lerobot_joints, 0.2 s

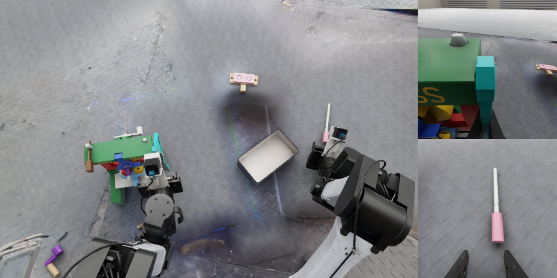R joints -49 137 51 48 -17 -10, 352 -492 24, 71 -38 -59, -49 -87 -5, 42. L joints -31 118 31 73 -22 -5, 411 -2 167, 97 -13 -22, -13 -99 0, 8. Camera 165 -64 875, 34 -10 -93, -29 -96 0
{"right_j1.pos": -48.9, "right_j2.pos": 137.2, "right_j3.pos": 51.3, "right_j4.pos": 47.7, "right_j5.pos": -16.7, "right_j6.pos": -9.9, "right_grip.pos": 45, "left_j1.pos": -30.9, "left_j2.pos": 117.6, "left_j3.pos": 30.5, "left_j4.pos": 73.3, "left_j5.pos": -22.5, "left_j6.pos": -5.5, "left_grip.pos": 8}

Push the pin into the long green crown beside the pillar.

{"right_j1.pos": -49.5, "right_j2.pos": 137.7, "right_j3.pos": 50.9, "right_j4.pos": 53.2, "right_j5.pos": -16.0, "right_j6.pos": -10.4, "right_grip.pos": 44, "left_j1.pos": -30.9, "left_j2.pos": 117.6, "left_j3.pos": 30.5, "left_j4.pos": 73.3, "left_j5.pos": -22.5, "left_j6.pos": -5.5, "left_grip.pos": 0}
